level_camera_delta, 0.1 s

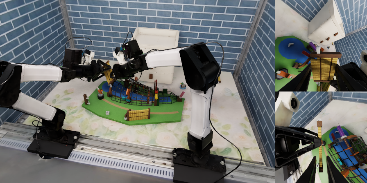R -114 514 785, -66 61 44, 72 35 60, 25. L -160 509 822, 72 35 61, 59 -76 -26, 59. Camera 704, 0 62 79, 100 0 0

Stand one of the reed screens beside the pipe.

R498500500501499500501 L500500500500500500460
